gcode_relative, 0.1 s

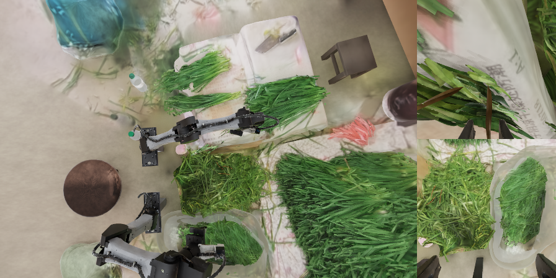R 278 -225 580, 45 -1 -89, -1 -100 0, 93. L 475 246 315, -1 0 -100, -34 -94 0, 25. Camera 305 109 1439, 2 7 -100, 100 -7 1

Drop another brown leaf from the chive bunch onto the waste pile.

T2 G91 G1 X0.0 Y0.1 Z-2.4 A0.0 B0.0 C0.0 S26.3
